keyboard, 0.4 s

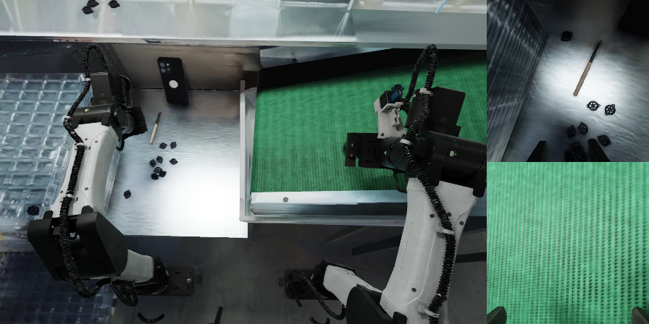R 278 532 262, 1 87 49, 100 1 -3, 94. L -314 657 398, -20 86 47, 94 5 32, 31. Camera 843, 1 92 40, 100 -1 0

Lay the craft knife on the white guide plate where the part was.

L> f40 w26 k1 e8 l1
